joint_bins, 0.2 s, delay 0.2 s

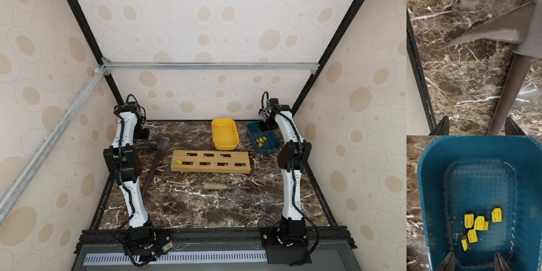R joints -1 145 146 -74 1 -13, 550 -320 111, 29 -2 -96, 18 -98 7, 41. L joints 9 125 124 -82 -5 13, 436 393 157, 9 10 -99, -4 -99 -11, 55. Camera -127 72 886, 64 -2 -77, -2 -100 1

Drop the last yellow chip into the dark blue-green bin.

128 129 131 127 128 128 114 128 128 128 128 128 128 154
